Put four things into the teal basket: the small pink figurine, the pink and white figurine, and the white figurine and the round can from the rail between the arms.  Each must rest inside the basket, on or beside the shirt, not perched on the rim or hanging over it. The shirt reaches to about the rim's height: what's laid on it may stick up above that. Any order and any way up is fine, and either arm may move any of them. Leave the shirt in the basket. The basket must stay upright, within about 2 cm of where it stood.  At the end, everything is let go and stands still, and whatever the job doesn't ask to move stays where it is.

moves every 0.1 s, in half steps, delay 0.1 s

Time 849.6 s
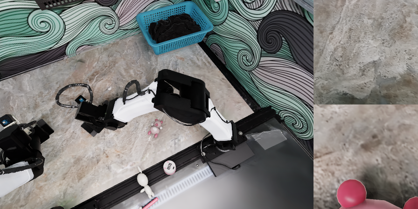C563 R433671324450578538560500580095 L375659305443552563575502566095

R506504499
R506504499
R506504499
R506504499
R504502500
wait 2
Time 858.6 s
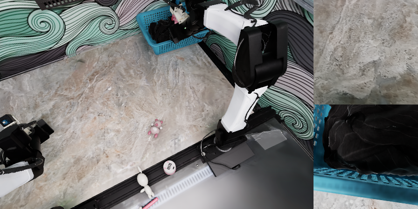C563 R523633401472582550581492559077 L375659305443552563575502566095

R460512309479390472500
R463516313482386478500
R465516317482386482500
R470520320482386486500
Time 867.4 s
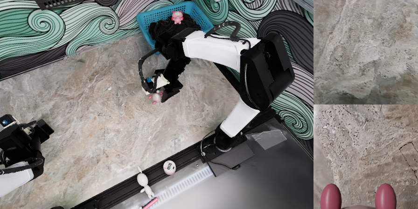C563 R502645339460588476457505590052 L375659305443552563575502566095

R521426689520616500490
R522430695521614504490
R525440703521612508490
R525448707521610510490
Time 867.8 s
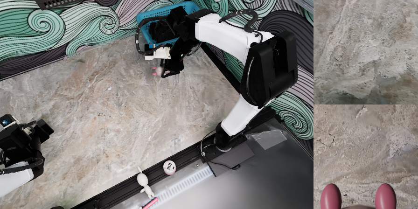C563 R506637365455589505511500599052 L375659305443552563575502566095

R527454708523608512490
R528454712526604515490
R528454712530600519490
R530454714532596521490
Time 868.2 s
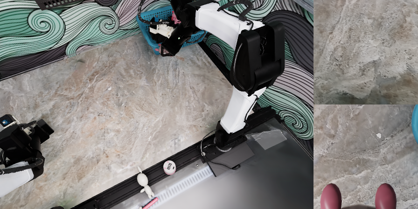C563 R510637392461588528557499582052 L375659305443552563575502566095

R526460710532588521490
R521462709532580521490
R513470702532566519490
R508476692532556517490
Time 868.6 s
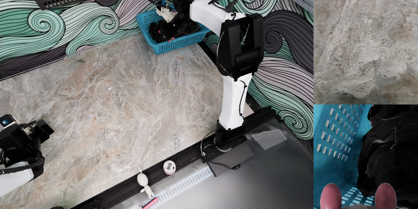C563 R512640419469584545583500556052 L375659305443552563575502566095

R503474669531544513490
R501470649529536511490
R500466623529528509490
R503466604529522507490
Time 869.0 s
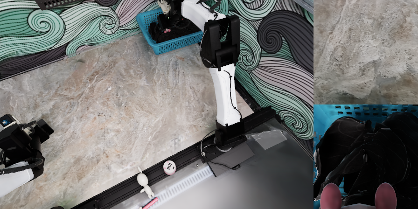C563 R509645440473579554591502542052 L375659305443552563575502566095

R508476580525518506490
R509484569524514504490
R512486555522512502490
R513492549520510500490
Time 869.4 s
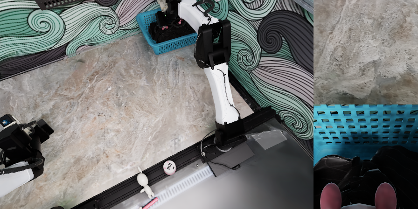C563 R508647446473577558592504539052 L375659305443552563575502566095

R514490543518510498490
R516492539516510498490
R516490537514510499490
R516490535514508499490
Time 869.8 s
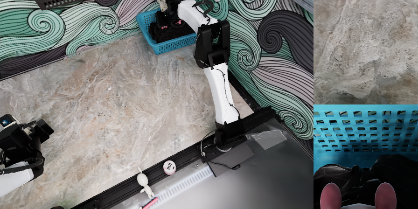C563 R507647447472576559592504538052 L375659305443552563575502566095

R515490533514508497490
R517490530514508497490
R517492528512508497490
R514494523508506497490
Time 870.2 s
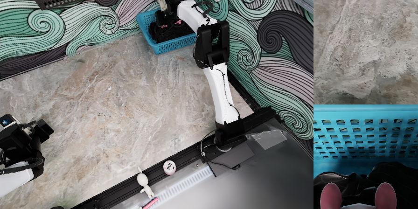C563 R508646449473574562593502537052 L375659305443552563575502566095

R514494515506506497490
R511496507
R508496501
R506496499
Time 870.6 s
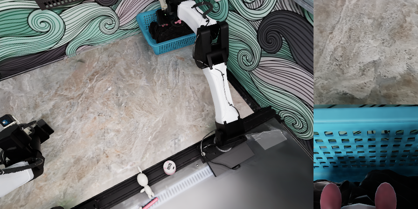C563 R509646451475572565594501535052 L375659305443552563575502566095

R504496498
R502496496
R497498494
R497498492
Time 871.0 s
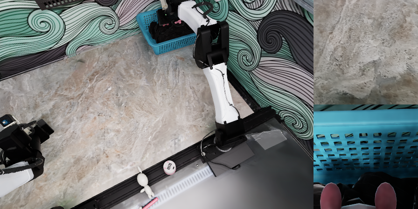C563 R510646452476572565594500534052 L375659305443552563575502566095

R497496492
R497496492
R497496492
R497496492
R497496492
R497496492
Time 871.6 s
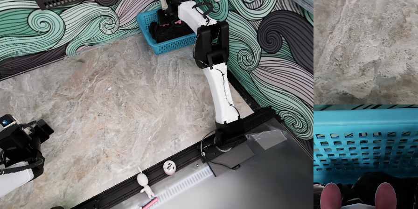C563 R510646452476572565594500534052 L375659305443552563575502566095

R497496494
R497496494
R495496494
R496496496
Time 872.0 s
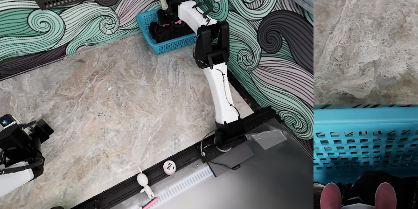C563 R510646451476572565594500534052 L375659305443552563575502566095

R498496496
R498496498
R498496498
R498496500
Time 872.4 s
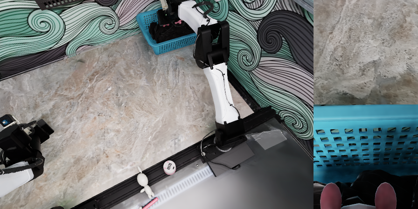C563 R510647451477573565594500534052 L375659305443552563575502566095

R496496502
R498496502
R498496502500500502516
R498496502500500502516
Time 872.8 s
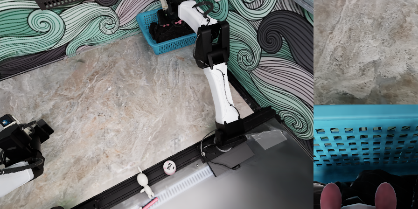C563 R510647451477573564594500534052 L375659305443552563575502566095

R498496502500500500515
R493488511506498503500
R494482517510498503500
R494484517510498503500
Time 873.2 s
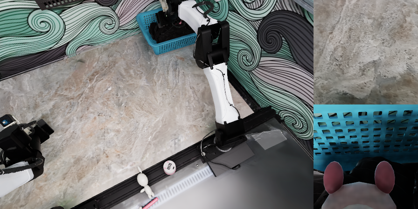C563 R511648449478576561594500534067 L375659305443552563575502566095

R493478511510498503500
R496472504508498503500
R499466494506498503500
R504460483
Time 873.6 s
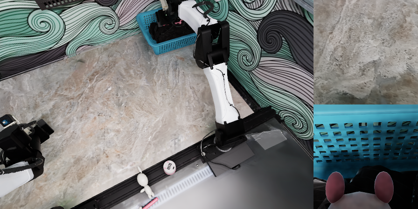C563 R510647450477574563594500534067 L375659305443552563575502566095

R505446469506498501500
R502434460508498503500
R498430442508496503500
R497432428508494503500
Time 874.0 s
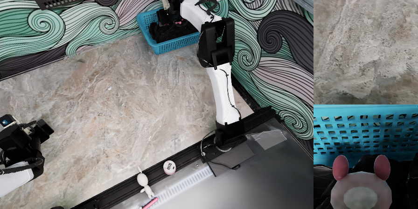C563 R512641444477574564594500534067 L375659305443552563575502566095

R490444401506490501500
R480454381504486502500
R475464356500476496500
R472470342497468492500
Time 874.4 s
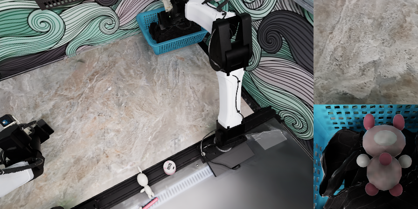C563 R511635426474574561592500539067 L375659305443552563575502566095

R468480328494452484500
R466494321492440479500
R463510315487424471500
R462526309482412466500
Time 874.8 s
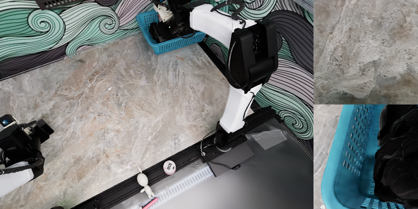C563 R505629400465577553579494561067 L375659305443552563575502566095

R464534307482402464500
R468538302482396464500
R474540300485392467500
R476538299485388469500
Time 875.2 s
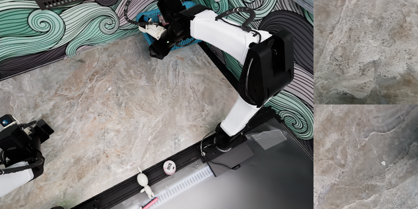C563 R496629374457584531540487591067 L375659305443552563575502566095

R482538301487386471500
R486538302487384475500
R494542304486384477500
R500540307486384477500
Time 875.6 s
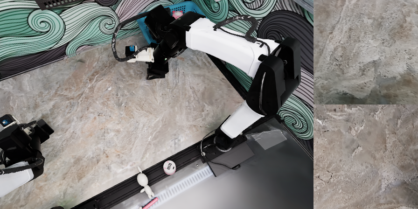C563 R489631347456589506484486598067 L375659305443552563575502566095

R503540313486386479500
R509540316486386481500
R514540322484386484500
R518544325482386482500
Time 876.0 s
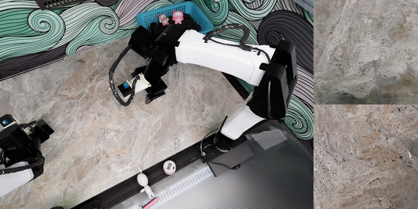C563 R484633321463592483432486572067 L375659305443552563575502566095

R521548329482386480500
R521544331482386480500
R522534337480390482500
R524530341480392482500
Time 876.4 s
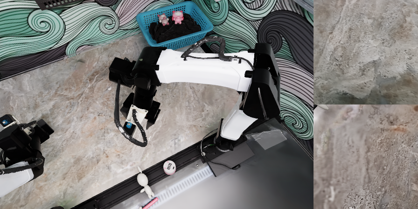C563 R482638295484592465403491522067 L375659305443552563575502566095

R526530357480406480500
R529530372482416478500
R530524404486440477500
R533520428490458477500
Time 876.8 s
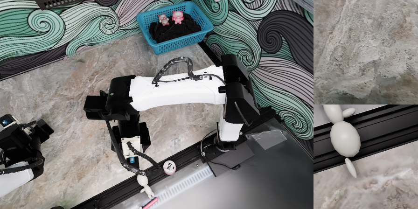C563 R479642274502591459403492477067 L375659305443552563575502566095

R538514460492478477500
R542512480492488477500
R543512492493496475500
R543512492493498475500
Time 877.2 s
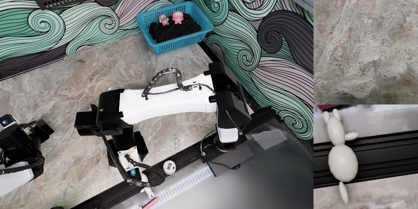C563 R478642269506591459406491468067 L375659305443552563575502566095

R543512492493498475500
R543512492493498475500
R540510494496498476500
R532506497496500482500
